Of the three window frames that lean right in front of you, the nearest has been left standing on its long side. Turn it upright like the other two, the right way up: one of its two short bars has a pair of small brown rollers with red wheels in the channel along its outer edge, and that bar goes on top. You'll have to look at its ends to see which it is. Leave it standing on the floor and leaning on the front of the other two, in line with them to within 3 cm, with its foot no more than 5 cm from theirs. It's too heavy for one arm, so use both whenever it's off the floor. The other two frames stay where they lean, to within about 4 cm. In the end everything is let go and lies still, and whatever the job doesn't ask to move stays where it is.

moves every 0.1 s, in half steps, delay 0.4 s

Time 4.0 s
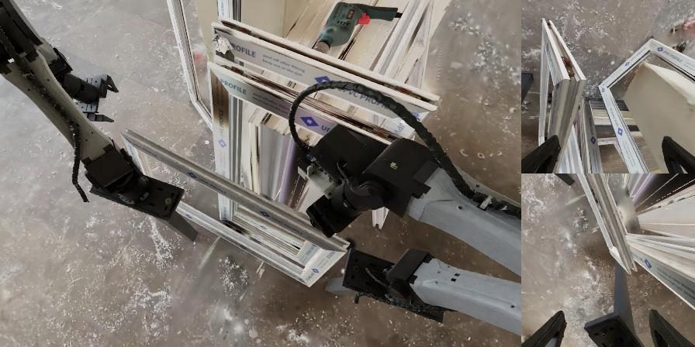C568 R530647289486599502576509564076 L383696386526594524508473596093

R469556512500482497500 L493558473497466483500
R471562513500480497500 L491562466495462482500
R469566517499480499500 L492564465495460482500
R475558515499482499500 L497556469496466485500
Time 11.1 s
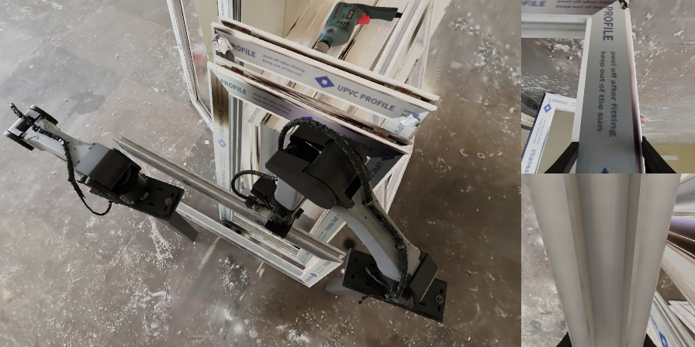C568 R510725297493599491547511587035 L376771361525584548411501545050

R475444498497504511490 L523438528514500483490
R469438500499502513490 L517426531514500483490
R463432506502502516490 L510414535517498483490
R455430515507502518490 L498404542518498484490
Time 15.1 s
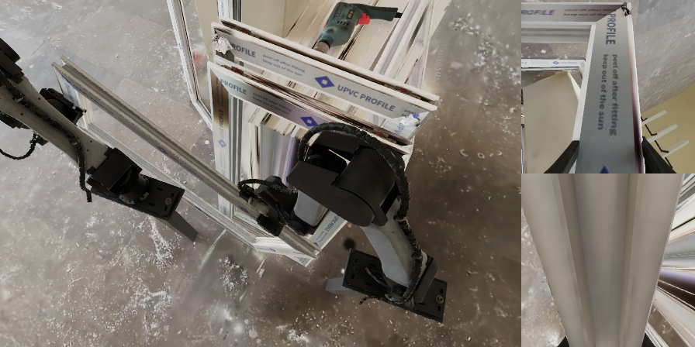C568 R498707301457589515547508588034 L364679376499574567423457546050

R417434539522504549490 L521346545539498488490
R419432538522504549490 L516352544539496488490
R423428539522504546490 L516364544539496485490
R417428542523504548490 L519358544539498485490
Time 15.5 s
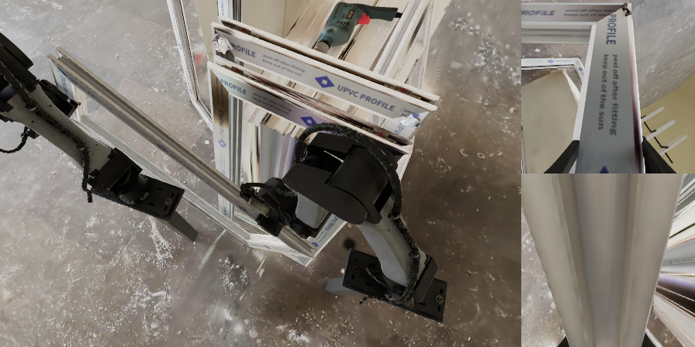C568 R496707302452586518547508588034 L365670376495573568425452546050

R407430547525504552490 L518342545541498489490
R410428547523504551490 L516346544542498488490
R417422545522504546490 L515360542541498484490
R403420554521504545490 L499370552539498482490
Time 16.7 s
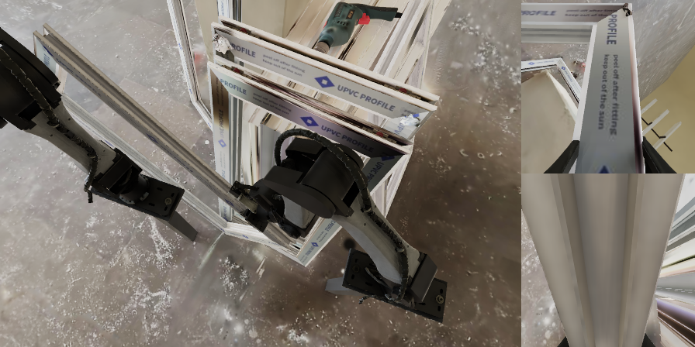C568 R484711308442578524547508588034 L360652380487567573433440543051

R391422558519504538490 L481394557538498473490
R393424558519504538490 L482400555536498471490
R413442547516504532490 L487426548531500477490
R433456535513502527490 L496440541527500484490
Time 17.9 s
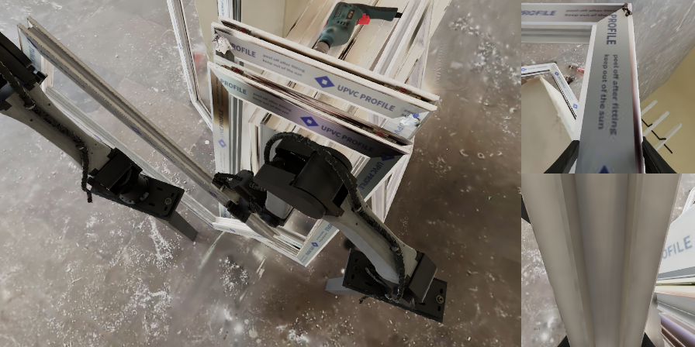C568 R473713314441577524547509588034 L349654387487567573433440544051

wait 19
R503500500
R504500501
R503500503
hold
hold
hold
hold
hold
R496494501 L504492504506502497490
R490488504503500503490 L510488510511502494490
R485482507504500504490 L513480515517502491490
R480476512507500507490 L519474518521504487490
R478468517509500508490 L517464520521502484490
R475458523510502510490 L519454521522502480490
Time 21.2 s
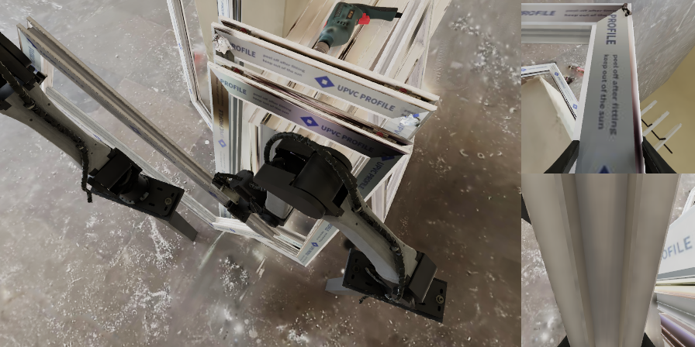C568 R473713314441577524547509588034 L349654387487567573433440543050

R471450527510502513490 L522442524525500477490
R465442530512502514490 L523432525526500476490
R462432533514502517490 L525420529529500473490
R457424536514502520490 L525408532532498470490
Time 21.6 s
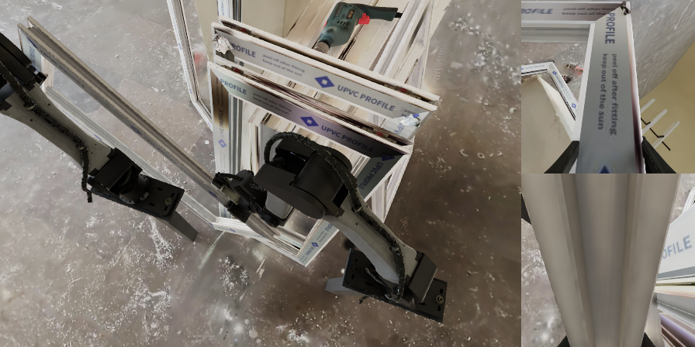C568 R473713314441577524547509588034 L349654387486566574433439542050

R451416539516504521490 L525398532535498467490
R441410541517504525490 L525386535536498465490
R426418539516504527490 L516384538535498470490
R413426544515504531490 L506384540534498474490
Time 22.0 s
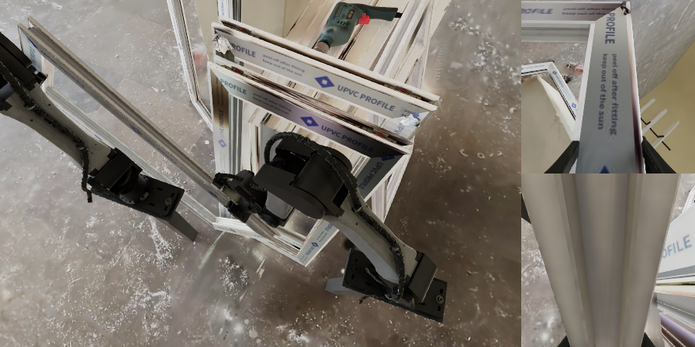C568 R473713314441577524547509588034 L349654387487566574433439542050

R426444537512502525490 L505408535529500481490
R435458529509502522490 L505428532525500485490
R442464525509502520490 L506438531522502488490
R451474522507502518490 L507452527520502491490
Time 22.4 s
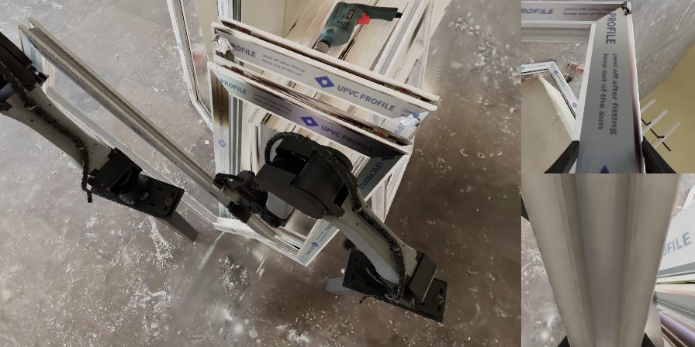C568 R474713314441577524547509588034 L350654387487566574433439543050

R458480518504500515490 L507462524517502494490
R463486515504500513490 L506470520515504496490
R469492512503500511490 L507478518513504498490
R472496509503500511490 L507484518511504500490
R476500507502500510490 L507490515510504501490
R480502506500500508490 L509494514507504501490
R483508503499498507490 L510500513506506503490
R487510502 L509504511503506503490
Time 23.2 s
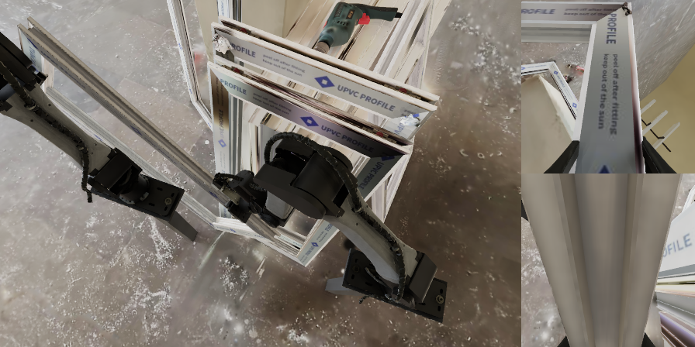C568 R473713314441577524547509588034 L349654387487566574433439542050

R487510502 L509504511503506500490
R486510500 L510504510
R486510500 L510502510503506500490
R486510500 L510502510503506500490
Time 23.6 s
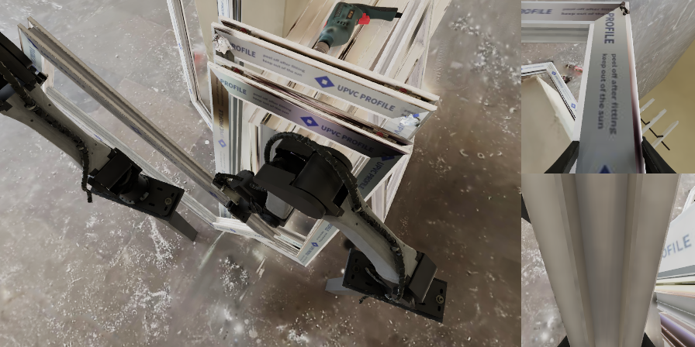C568 R473713314441577524547509588034 L349654387486565575434438542050

R486510500 L510502510503506500490
R486510500 L510502510503506500490
R486510500 L510502510503506500490
R486510500 L510502510503506500490
R472486509500500508540 L520494505503506500490
R456460519504500513540 L530488501504508501490
R454452522506500514540 L531486500504508501490
R444430532509500517509 L537480499506508503490
R436408538510502518500 L540476499506510503490
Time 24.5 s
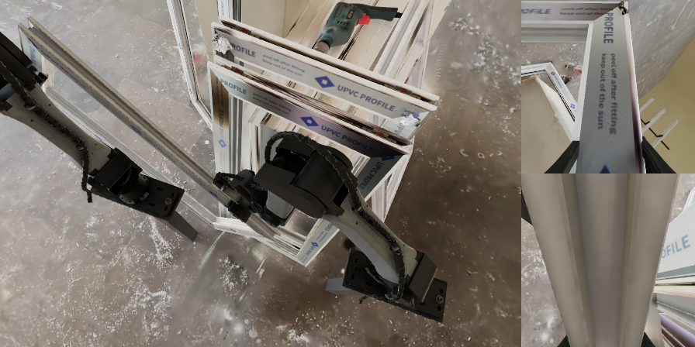C568 R473713314440576524547509588036 L349654387485565575434437541050

R424390546512502522500 L542476499506510503490
R417378551515502525500 L544476498506510503490
R423380548513502524500 L542476499507510504490
R430384544512502522500 L544474498507510504490
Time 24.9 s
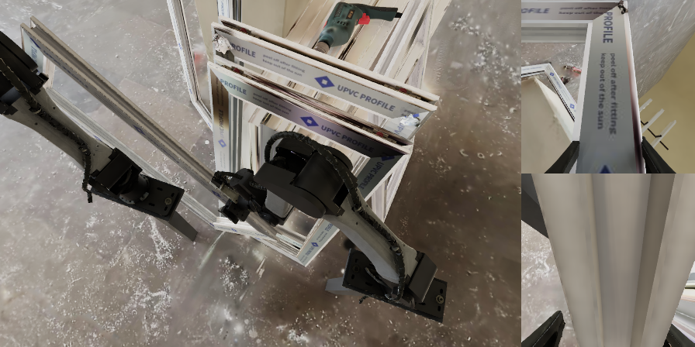C568 R471712315439576524547510588079 L351652385483564575435436540050

R444410532509502517500 L535482504506510503490
R444406532509502517500 L534484502504510501490
R443398533509502517500 L535482501504510501490
R434382539512502520500 L541478498506510503490
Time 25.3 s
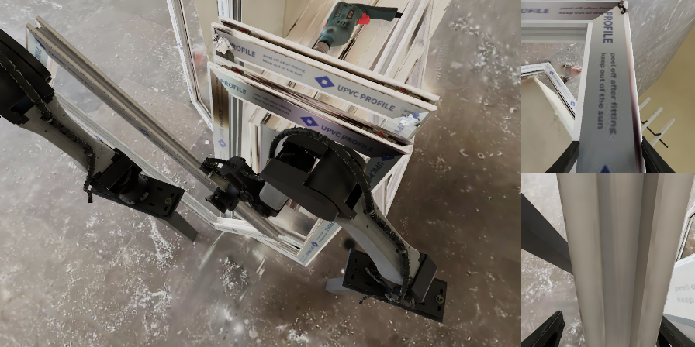C568 R463699321433569528546510588079 L356649383481562576436434539050

R440390536512502520500 L537482499506510503490
R441386535512502520500 L535482501506510503490
R444388532510502518500 L537482499506510503490
R441378535510502518500 L541480498506510503490
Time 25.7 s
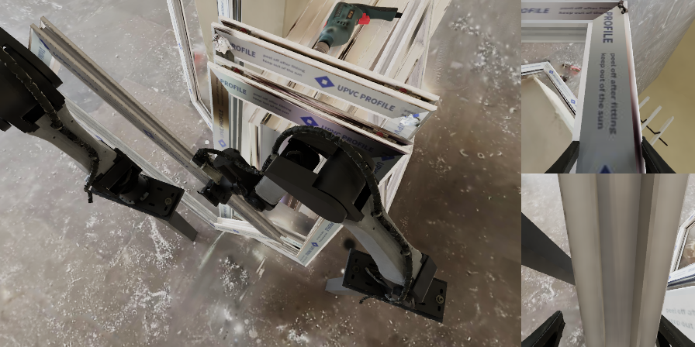C568 R459692324431566529547510588079 L359646381480561576437432538050

R444386532510502518500 L535484501504510501490
R445380531512502520500 L535484501504510501490
R447378529510502518500 L537482499506510503490
R444370532510502518500 L541478495506510503490
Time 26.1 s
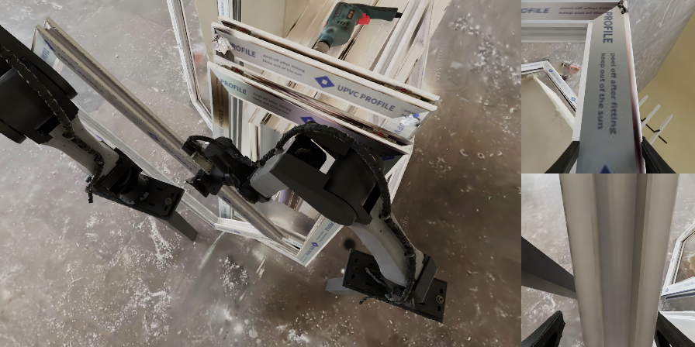C568 R453682328427561531546510588079 L363644379479560577439430537050

R451378528510502518500 L537482499506510503490
R451372528512502520500 L534484499504510501490
R454372525510502518500 L537482499504510501490
R450362529510502518500 L541480495506510503490
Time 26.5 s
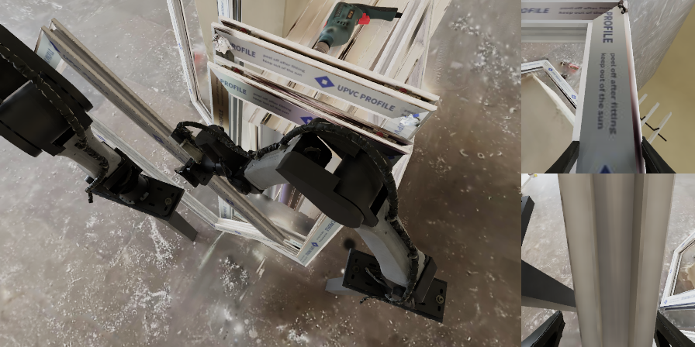C568 R448673331425557533546510588079 L366641377478558578440428537050

R457372525510502518500 L535482498506510503490
R457364525510502518500 L535482498504510501490
R458364523510502518500 L535482498503508503490
R454354525510502518500 L541480495504508504490
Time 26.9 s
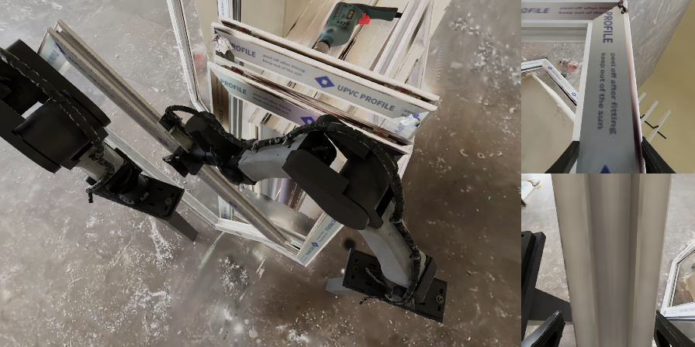C568 R443663335423553535546510588079 L370639375477557579442427536050

R462368519512502517500 L535484498503508503490
R466366517512502517500 L534484497504508501490
R468364516510502515500 L532484495504508501490
R464350520510502518500 L538482492504508504490
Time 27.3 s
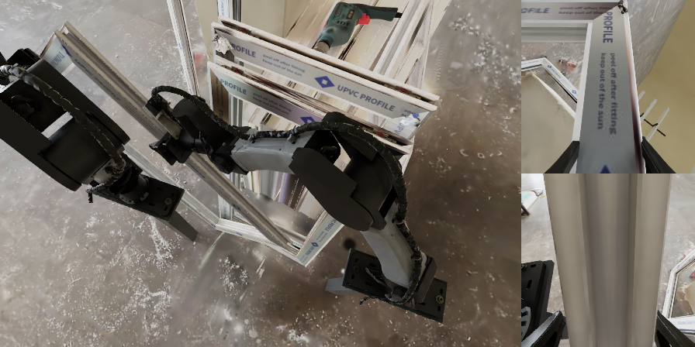C568 R437652338421549536546509588079 L374636372476555580444425535050

R468362516510502518500 L532484495503508503490
R472368515509502517500 L531486497503508503490
R473374513509502514500 L531486497503506503490
R466360517510502515500 L535482492504506504490
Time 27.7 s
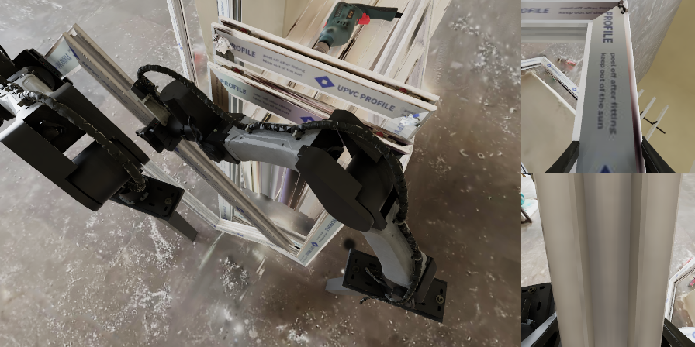C568 R433642341419546537546509588079 L379634370475554581446423534050

R472380515509502514500 L530486495503506503490
R475404512506504511500 L524488498503506503490
R479436510 L520490500503506503490
R478444512500504503500 L518488501503506503490
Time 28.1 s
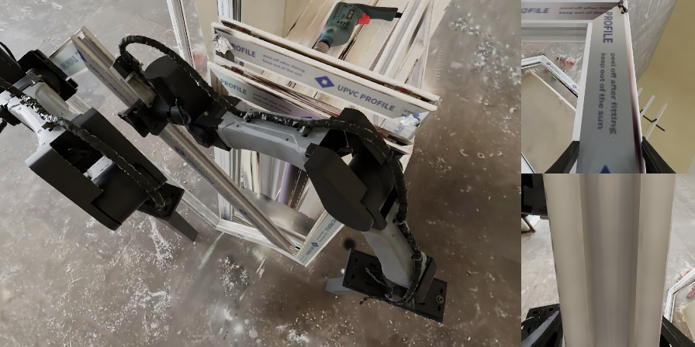C568 R429628344417540539545508589079 L383631368474552581447422533050

R478444509 L520490500501506501490
R485458504 L514494503501506501490
R486462503501502504488 L513494504501506501490
R487466502501502504488 L511492505503506503490
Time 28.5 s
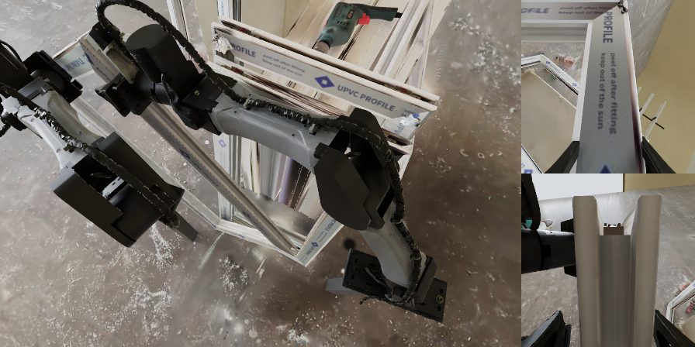C568 R425613347415534540545508589079 L386630366473551582449420532050

R486462503503502506493 L511492505503506503490
R486458503503502506500 L511492505501506501490
R489454503503502506500 L509492506501506501490
R489454503503504506500 L509492506501506501490
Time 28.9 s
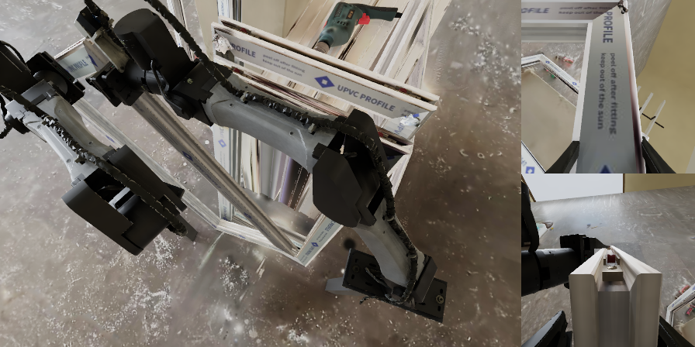C568 R423609348415534540545508589071 L388629365473550582450420532050

R490464502503504506487 L509492506501506501490
R490474502503504506487 L507492507503506500490
R493478499501502504460 L506494508503506500490
R494478497501502504460 L506494508501506501490
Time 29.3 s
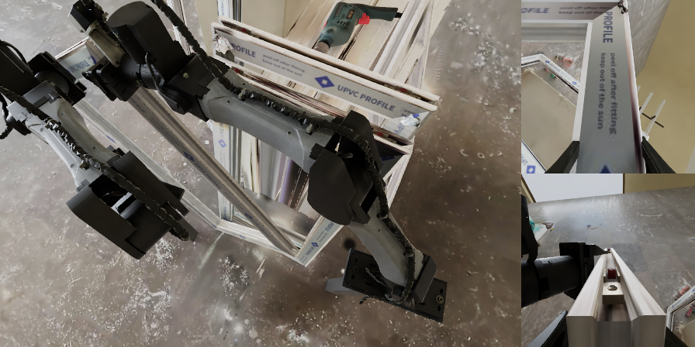C568 R422606349415534540545508589068 L389629364473549583450419532050

R494472497503502506460 L506494508501508501490
R491472492503500506467 L506494508501506501490
R491472492503500506467 L506494508503506500490
R491472492503500506467 L506494508503506500490
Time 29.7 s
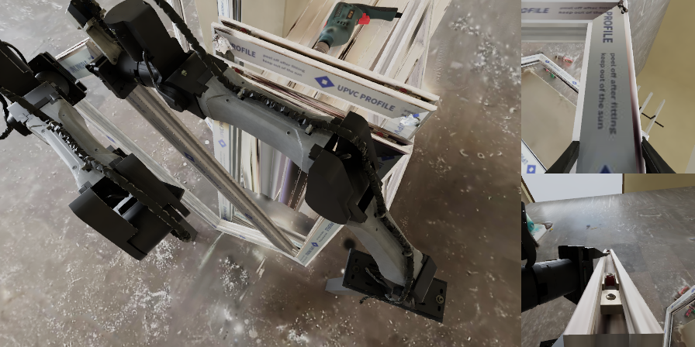C568 R422606350415534541546508588037 L389628364473549583450419532050

R491472492503500506490 L506494508501506501490
R491472492503500506490 L506494508501506501490
R493472493503500506490 L506494508501506501490
R493472493503500506490 L506494508501506501490
R493472493504500507490 L506494508503506500490
R493472493503500508490 L506494508501506501490
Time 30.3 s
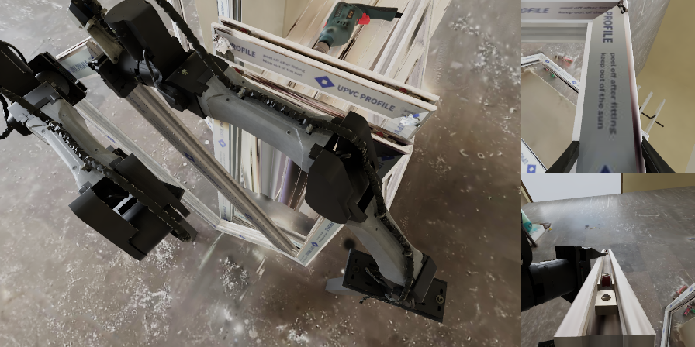C568 R422606350416534541546508588034 L390628364473549583450419532050

R496472493503500506504 L503494508501506501540
R498472490 L500496508501504501540
R510472487499500501500 L470500502494492506535
R525470485497500497500 L434494502490478519500
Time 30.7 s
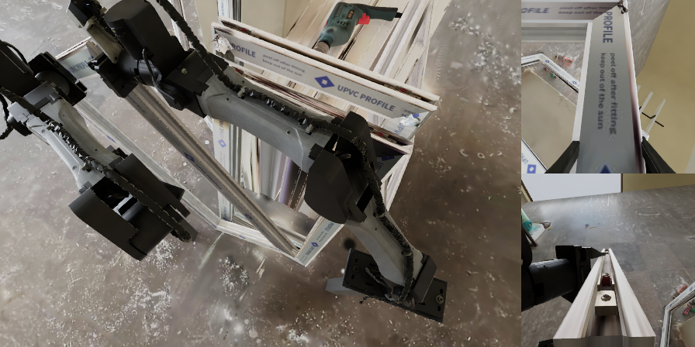C568 R422606350416535541546508588034 L390628364473549583450419532050

R551470482493498490500 L404490496486466526500
R572470475488498483500 L384482491482460533500
R569470478488498486500 L402468494491468533500
R583472472486498480500 L398458490491468536500
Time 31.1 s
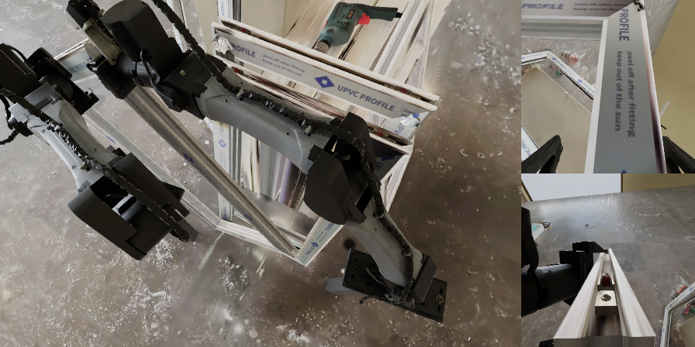C568 R422606349416535541546507588034 L391632363476554581446423535090

R596472470483496478500 L395452487489466540500
R592474475484498479500 L401444493494470538500
R601476470481496473500 L401440493492470540500
R607478464480496472500 L402442489492470540500
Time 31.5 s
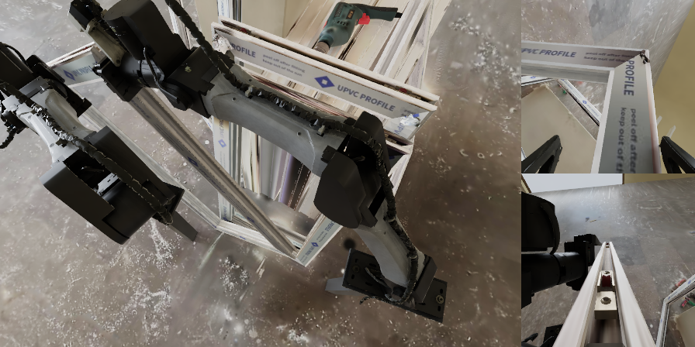C568 R426605346417540539546507589034 L382639361464563568442427537090

R600478463481496473500 L409440490494474538500
R608482457480496469500 L425438497499480535500
R612484453480496466500 L439436505503488531500
R598484459481496471500 L449436512506492528500
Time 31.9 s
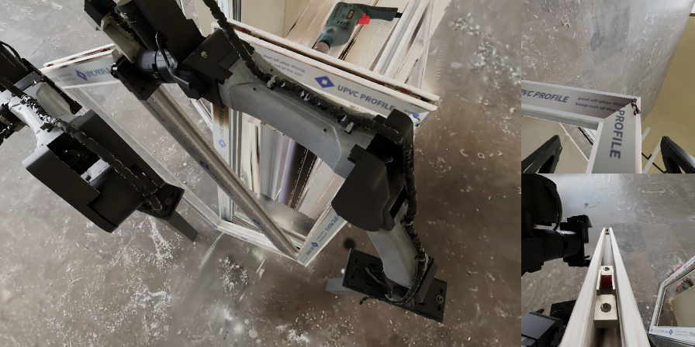C568 R435604344422551536546508589034 L374640358452567557442427537090

R605486455481496471500 L455438515506496525500
R612490453481496471500 L456440516507496524500
R622492449478496468500 L459440516507498524500
R629496447478496468500 L459442516507498524500
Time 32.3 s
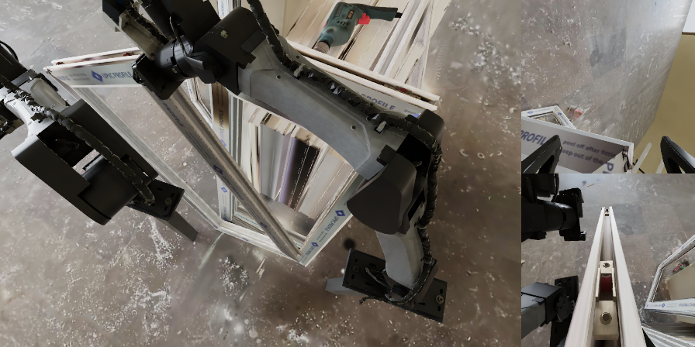C568 R446604340429563530546509588034 L369640355445567549443426536090

R632498447478496471500 L459442516507498524500
R631500446480494472500 L459442516507498524500
R604498453483496478500 L459442516507498524500
R600500452484496479500 L459442516507498524500
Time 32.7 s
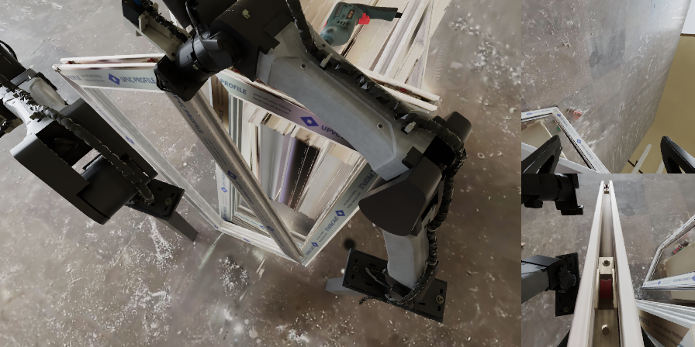C568 R458604336437574524546510588034 L368640355444567549443426536090

R600504452486496480500 L463446515507498521500
R609506447486496480500 L473460510506498517500
R593504450487496482500 L485478504504498510500
R593506448487494482500 L492488503503498506500
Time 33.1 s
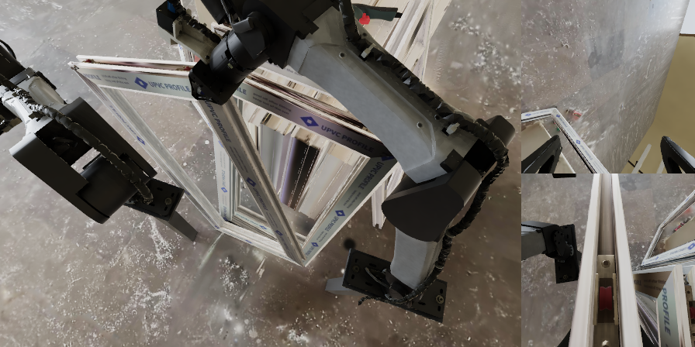C568 R472605332446582517546512588034 L367639356443566549444425536090

R597510446487494482500 L493490504503500506500
R607514442487496482500 L493490504
R587510448487496485500 L493492504
R587512448488496486500 L494492503
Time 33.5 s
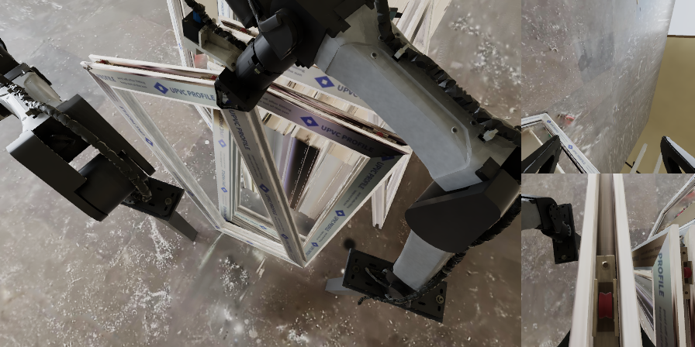C568 R483606328451586513546513588034 L364634357438561550449421534090

R587514451490496490500 L494492503
R592516445491496492500 L496494504
R598520442490496493500 L496494504
R595520442491496494500 L496494504
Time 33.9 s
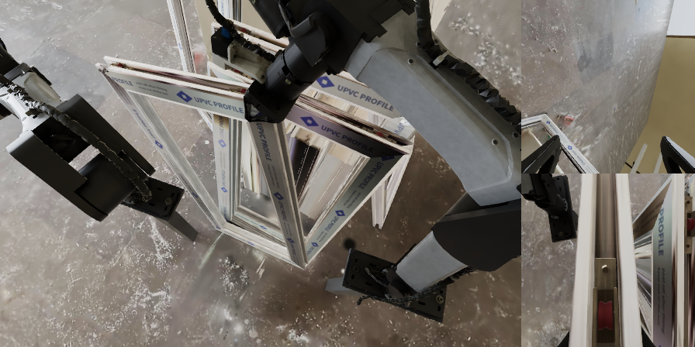C568 R495608323457590508546513588034 L364634357438561550450421534090

R588518446491496497500 L497494503
R584518448493496499500 L497494503
R583516449494496500500 L497496503
R567510454 L497496503
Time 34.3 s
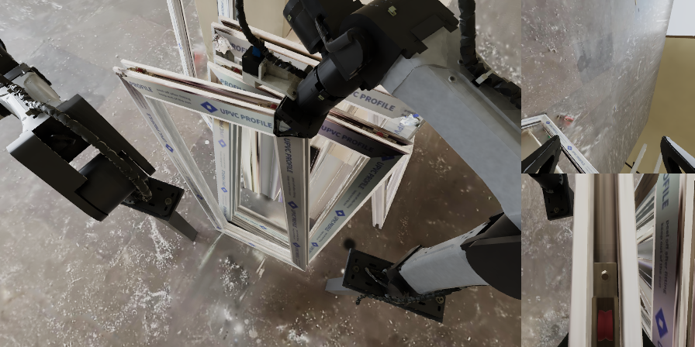C568 R508611317461592505545514588034 L364634357438561550450420534090

R567512454499496504500 L497496503
R567512454500498508500 L499496501
R549504461502496510500
R545506463502496510500
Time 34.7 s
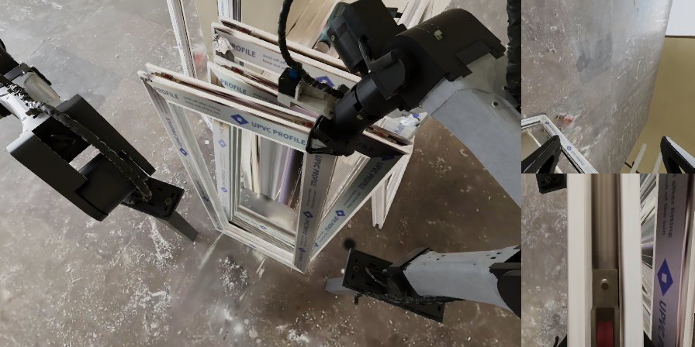C568 R522616311465594503546515588034 L364633357437560550450420533090

R543504467503498514500
R545506465506498517500
R542506463506496517500
R532504470504496515500
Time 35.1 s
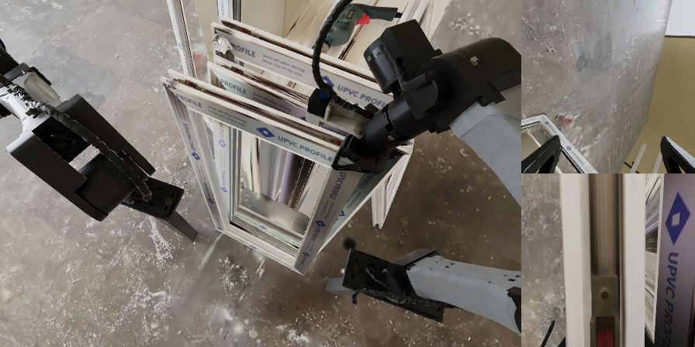C568 R533620306467594501546515587034 L364633357437560550450420533090

R524502476504496513500
R522508480500498506500
R521514481499498499500
R514508486499500499514
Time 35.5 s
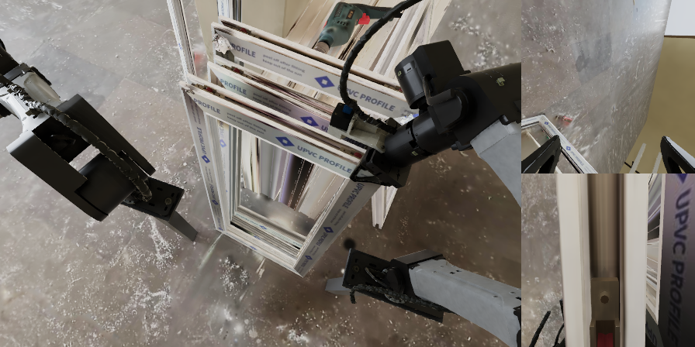C568 R541624302465594501546516587034 L363633357437559550451420533090

R510504490
R503494494500500503509
R501488490499500504500
R497476494500500508500
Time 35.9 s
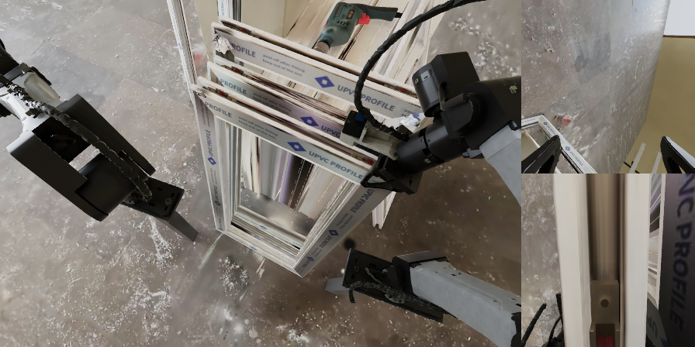C568 R546626300466594500546517587035 L363633357437559550451419533090

R494462500500500511500
R489452503503498517500
R486446503503498520500
R476440499505496524500
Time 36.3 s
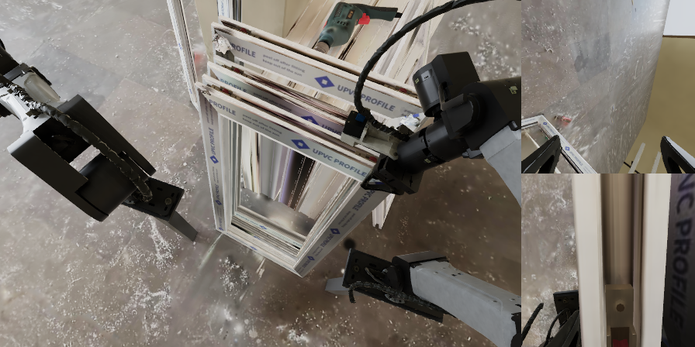C568 R547626301467594502547515587046 L363632357437559550451419533090

R467434496505496530500
R470452485500496525500
R464460474498496525523
R461468471498496523523
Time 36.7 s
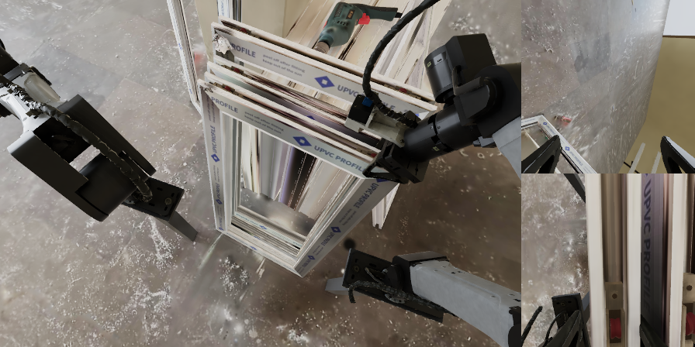C568 R546620306463593507547512587047 L363632357437559550451419533090

R461466474499498521513
R464464477503500520500
R470466479505502518500
R477472483503502517500
